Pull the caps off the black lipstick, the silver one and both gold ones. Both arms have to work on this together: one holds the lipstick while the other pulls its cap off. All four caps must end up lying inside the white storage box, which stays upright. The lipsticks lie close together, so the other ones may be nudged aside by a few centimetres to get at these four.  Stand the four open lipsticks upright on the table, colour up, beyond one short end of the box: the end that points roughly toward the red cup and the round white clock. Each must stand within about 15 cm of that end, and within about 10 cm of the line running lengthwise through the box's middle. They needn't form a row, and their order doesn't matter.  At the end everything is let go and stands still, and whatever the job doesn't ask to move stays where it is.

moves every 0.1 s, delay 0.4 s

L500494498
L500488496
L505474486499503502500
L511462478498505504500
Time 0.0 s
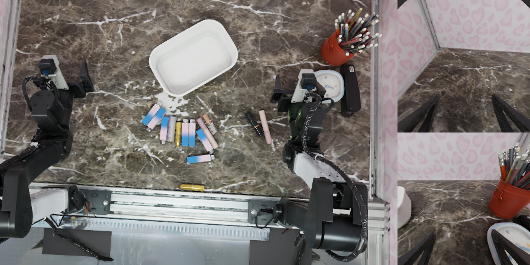C585 R567731312504540591600499497094 L405725323495532595600497506094

L528472464492514509495
L545492453485521515495
L555515446478526519489
L557527442475528522492
L553527441475528524488
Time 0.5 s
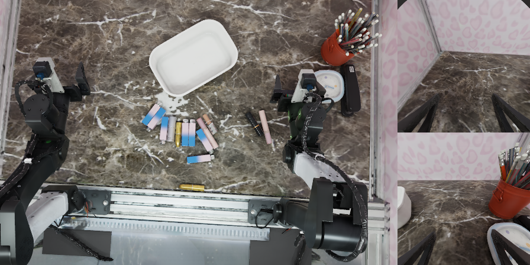C585 R567731312504540591600499497094 L406715318496529596600499504093

L550523440476527525492
L547519440478526525488
L544517440480524526492
L541516441481523526488
L540515444482522526492
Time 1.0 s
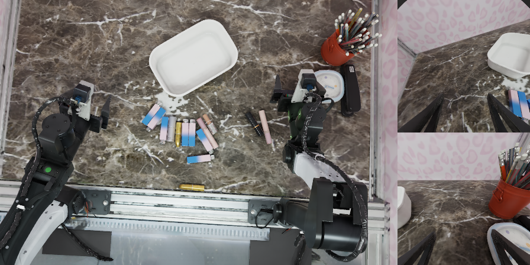C585 R567731312504540591600499497094 L432715298524549584592516464077

L538514446483521525488
L538511447484521523491
L540509446485521522485
L542506447485522520489
L544506445484523521487
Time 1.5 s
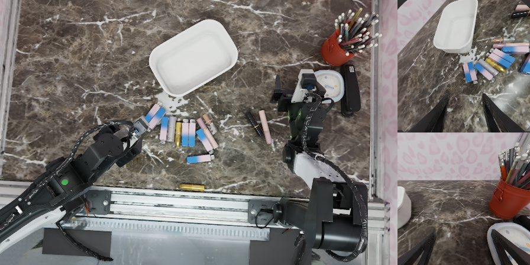C585 R567731312504540591600499497094 L457721273536575555560527425058

L545507444483524521492
L542510444482524521500
L537513445482524522500
L518523459485517523500
L502531471488512523500
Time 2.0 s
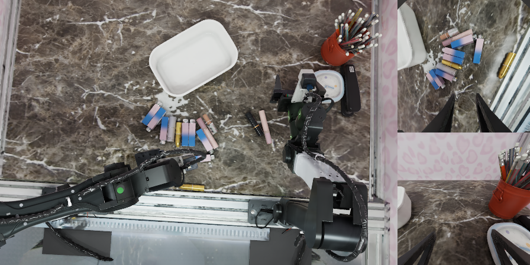C585 R567731312504540591600499497094 L481726249524594526519521404034

L487530484492506520500
L484524490495503516500
L490511493497502509500
L494503495498502505500
L495500495498502504500
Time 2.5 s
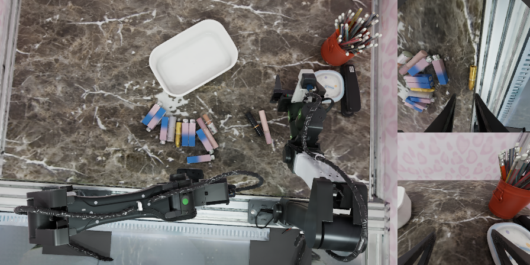C585 R567731312504540591600499497094 L494735236506599508496508400034

L495499495498501504500
L495499495498501504500
L495499495498501504500
L496499495498501503500
L496500495498501503500
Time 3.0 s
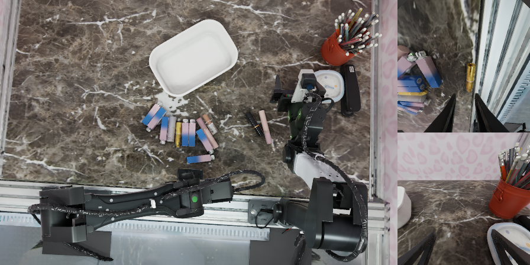C585 R567731312504540591600499496094 L492739235499600506494506400034

L496500495498501503500
L496500495498501503500
L496500496498501503500
L496500496498501503500
L496500496499501503500
L496500497499501503500
L496500497499501503500
L496500497499501503500
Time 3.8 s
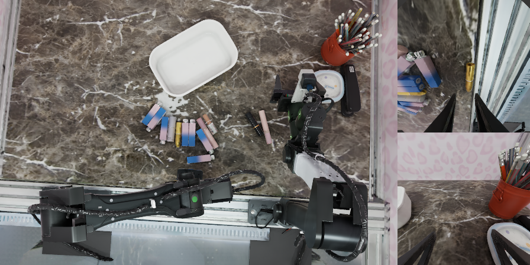C585 R567731312504540591600499497094 L491739235498600505494505400034

L497500497499501503500
L497500497499501503500
L497500497
L497499498
L498499498
L498499498
L498499498
L498500498
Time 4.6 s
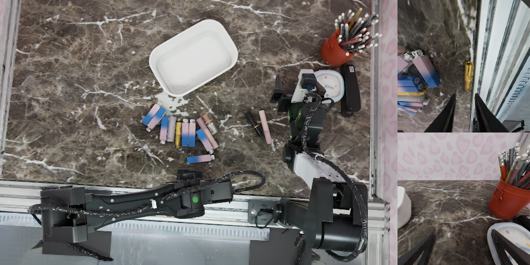C585 R567731312504540591600499497094 L491739234497600505494505400034

L498500498
L499503497
L499506496499501503500
L499514495499501506500
L499520494499501508500
L497523495499501509500
L495523497499500509500
L496517499499500507500
L497513499499500506500
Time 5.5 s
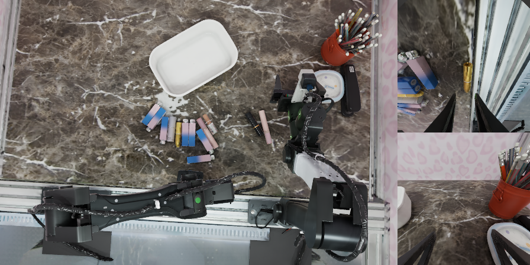C585 R567731312504540591600499497094 L491742233494600504493504400034

L499506499499500503500
L499502500
L498502500499500502466
L498502500499500502466
L498502500500500502484
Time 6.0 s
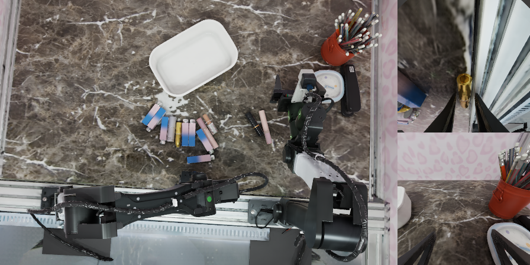C585 R567731312504540591600499497094 L490750233485599504491502400034

L498502500500499502484
L498502500500499502484
L499496500
L499489500
L500470502498497501490
L498453503496495500490
L494446510490486496490
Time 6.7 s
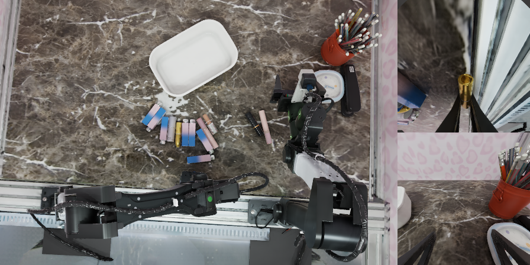C585 R567731312504540591600499497094 L490750232484599503491502400017

L489444517484477491490
R495497499502497499500 L485450522479470488490
R489494499503494498500 L486458520476468487490
R475487497508487495491 L487466514474469487490
R462479496513480492491 L489471510473469487490
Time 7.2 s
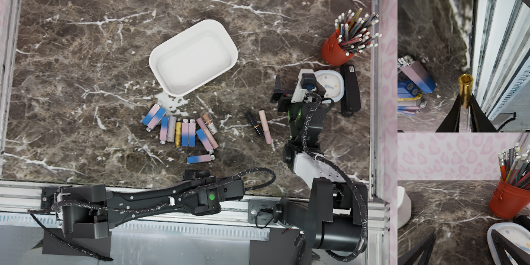C585 R567731312504540591600499497094 L492739234488599497497497400017

R447469493519472489489 L492470510473469485490
R439460492523467487493 L495467512474468483490
R436454490527465486488 L498465513474468481490
R434451488529463485491 L500464515474468480490
R433452483529463485489 L501464516474469480490
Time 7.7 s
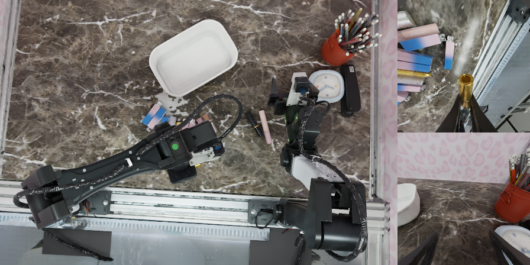C585 R561730311495537593600495507084 L487725246512595471535469412017

R433455480529463485494 L502463517475469479490
R434457476529464485488 L502462517475469479490
R436457474530464485491 L502460518475468479490
R437456473531464486489 L502459520475468478490
R438455472533465487494 L502459522476468478490
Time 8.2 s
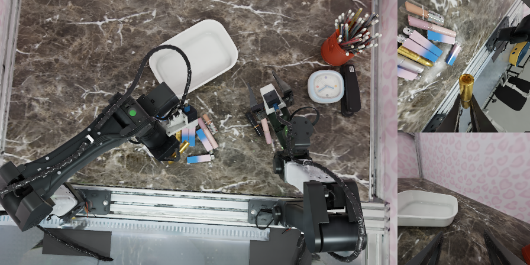C585 R538717307459515590586473544066 L484716256545579458557439446017

R440457469533465487490 L501458525476468478490
R442460466532465487493 L502456527476469477490
R444464467530466488500 L501455529477469477490
R444469467528467489500 L501455530477469477490
R447481475520472492500 L501456529481472478490
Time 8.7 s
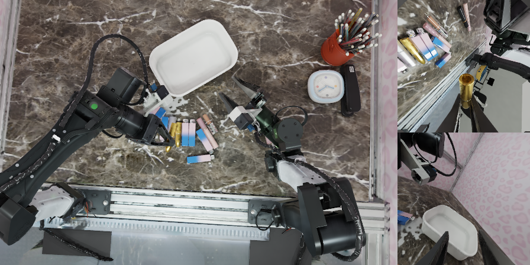C585 R513704299424498565554443562049 L481706265576555466557418493017

R451490483513477494500 L500456528484475480490
R461501492505484496500 L500459524488480483490
R470505498501489497500 L499465521492484486490
R483505500499494497500 L499473515497489490490
R491503501499497498500 L499481511500492493490
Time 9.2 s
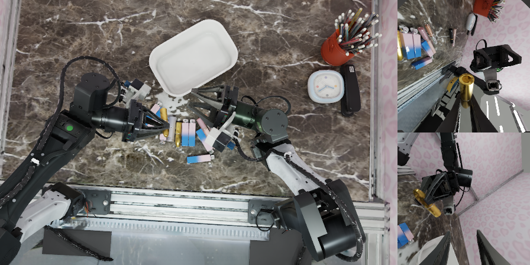C585 R491689288404490527522417550044 L479698274594531489533414538017

R495503501 L498485508502495495490
R496502501 L498488505503496496490
R496502501 L497490504504497497490
R496502501 L497491503504498497490
R496502501 L497491503504498497490
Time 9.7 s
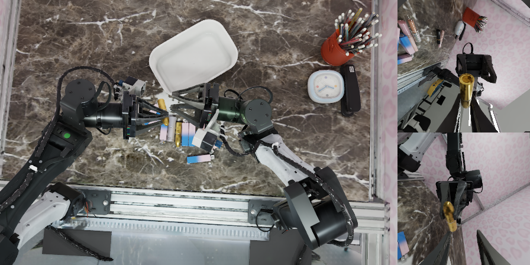C585 R482689287402492515515414549044 L480691279598520501517417553017

R496502501 L497491503505498497490
R497502501 L497491502505498497490
R498502501 L497491502505498497490
R499502501 L497492502505498497490
L497491502505498497490
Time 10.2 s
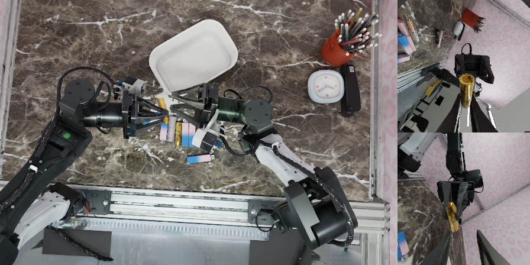C585 R482689287401492515514414549044 L480690279598519501516417554017

L497491502505498497490
L497491503504498497490
L497491502504498498490
L497491502505498498490
L497491502505498498490
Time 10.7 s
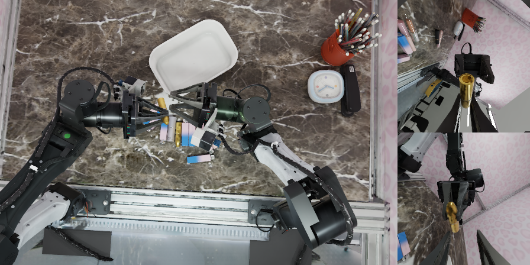C585 R481690287401493514513415550044 L480690279598519502515417553017

L497491502505498498490
L497492502504498498490
L497492503504498498490
L498493502504498498490
L498494503504499498490
L498494502503499498490
L498494502503499498490
L499494502504499498490
L499494502503499498490
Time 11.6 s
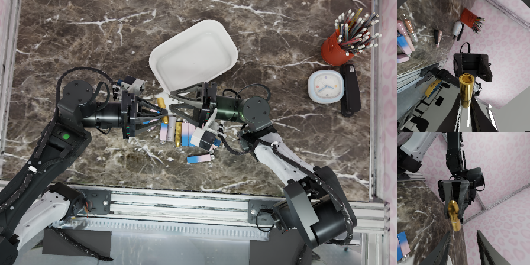C585 R481690287401493514513415550043 L480689279598519502515416553017

R497502499500499500500 L499497501502499499490
R493503498499498500500 L500500500500500500490
R487506497498496499500
R482507496498495499500
R484506496499496499500
R487507497498497499500
R494505499
R498502501
R500501502500500500460
R500501502500500500460
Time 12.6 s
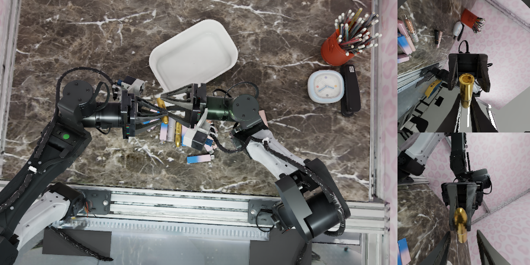C585 R475692286401494508509416553043 L480690279598519502515417553017

R500501501500500500478
R501502501499500500484 L500498501
R501502501499500500484 L500498501
R501502501499500500484
R503509510495505498490 L502491490502506497490
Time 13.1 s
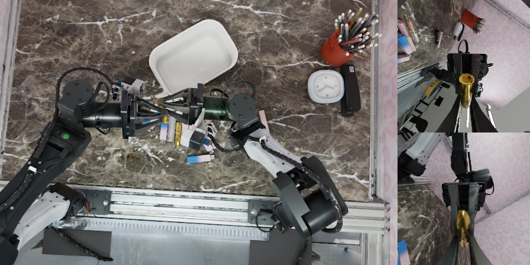C585 R474693286400494508509416553016 L479690279598519502515417554017

R505516519492510497490 L504485480504511495490
R507524526489513495490 L505479471505516493490
R509532533486517493490 L505473462506521490490
R512538540484521492490 L504468454507526489490
R514545546481525491490 L504463445508531487490
R518551552479528489490 L503458437509535485490
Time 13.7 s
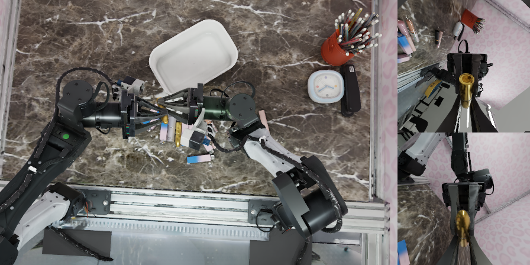C585 R474693286400494508509415552016 L479690279598519503515417554017

R521558557476532488490 L502454430510539484490
R522546544482526490490 L496461447509530487490
R516528527489518493490 L495474466507520491490
R516518520492513497490 L498488483505512497490
R517514519492511500490 L501495496506507500490
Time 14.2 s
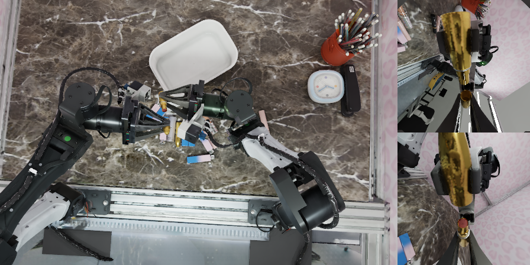C585 R476701294402501521512421560016 L481685270598513486518415549017

R528512530489515505490 L506505516509501506490
R538510540487519509490 L510518532509497512490
R548507551485524513490 L514533548511492519490
R554503558483527516490 L514543556514488524490
R556499562483529518490 L513547562516486527490
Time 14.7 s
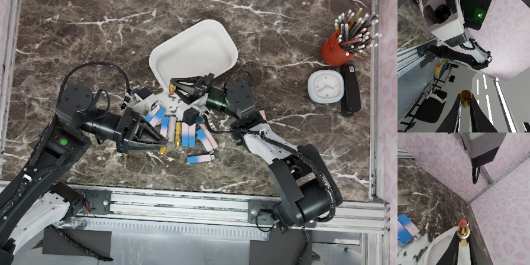C585 R482711305409512539520430568016 L482676262594508468520408534017

R556495565484530520490 L512548564518485529490
R557496565484530520490 L512547566519485529490
R558499564483530520490 L512546567519485530490
R560502564482530520490 L513546567519485530490
R561506563480531520490 L513545567519485530490
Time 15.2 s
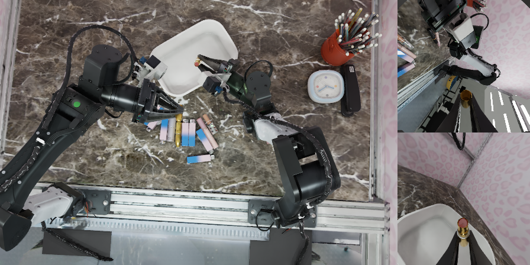C585 R500717324422512562548448571016 L489685283593532482535409523017

R560512561479530519490 L512544568519485530490
R559517558478530519490 L510544569519484529490
R549529549480525515490 L509544568518484529490
R538540540482520512490 L507545565517484529490
R523549527485513508490 L503549550511488526490
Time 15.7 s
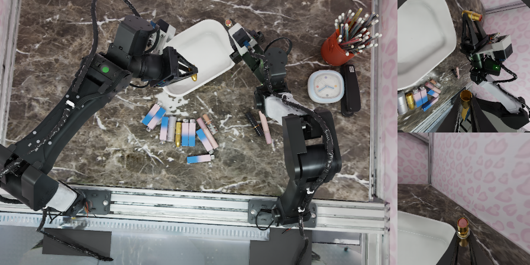C585 R520717349446511584580475555016 L496700311578561511560421510017

R513551518488508505490 L498553535506491523490
R508539511493505503490 L493547516500494517490
R507525509497504502490 L492537506498496513490
R506508507500503502490 L494522500498498508490
R506497506502503501490 L497511499499499505490
